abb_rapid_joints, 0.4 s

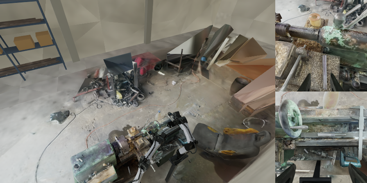R joints -13 77 99 -85 -6 -11, 273 -356 449, 47 1 -88, -1 -100 -1, 92. L joints -69 126 134 -88 -50 -74, 279 -56 394, 77 16 -62, 19 -98 -1, 31. Camera -287 427 1765, 63 -38 -68, -51 -86 0
T_ROB_R: MoveAbsJ [-13.4,77.0,98.6,-84.6,-6.1,-10.7], vmax, fine, tool0;
T_ROB_R: g_MoveTo 91.8;
T_ROB_L: MoveAbsJ [-68.7,125.9,134.4,-87.6,-50.0,-74.4], vmax, fine, tool0;
T_ROB_L: g_MoveTo 30.9;

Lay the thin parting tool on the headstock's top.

T_ROB_L: MoveAbsJ [-69.4,128.4,135.6,-87.8,-52.4,-76.2], vmax, fine, tool0;
T_ROB_L: g_MoveTo 30.5;
